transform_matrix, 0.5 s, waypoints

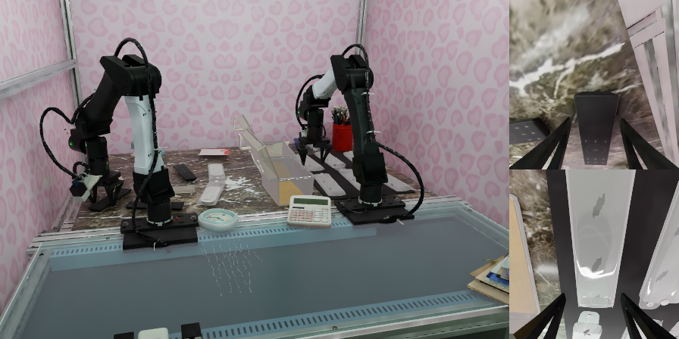R 376 -260 35, 2 1 -100, 8 -100 0, 74. L 192 466 17, 0 0 -100, 48 88 0, 66. Camera -1050 275 520, 92 -20 -32, -21 -98 0
right matrix: 0.996 0.081 0.021 0.376 0.081 -0.997 0.005 -0.260 0.021 -0.004 -1.000 0.035; gripper: 0.074
left matrix: -0.875 0.483 0.002 0.192 0.483 0.875 -0.002 0.466 -0.003 -0.001 -1.000 0.017; gripper: 0.066

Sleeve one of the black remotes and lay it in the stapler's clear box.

right matrix: 0.997 0.073 0.005 0.378 0.073 -0.997 0.000 -0.260 0.005 0.001 -1.000 0.025
left matrix: -0.879 0.477 -0.005 0.191 0.477 0.879 0.001 0.467 0.005 -0.001 -1.000 0.016
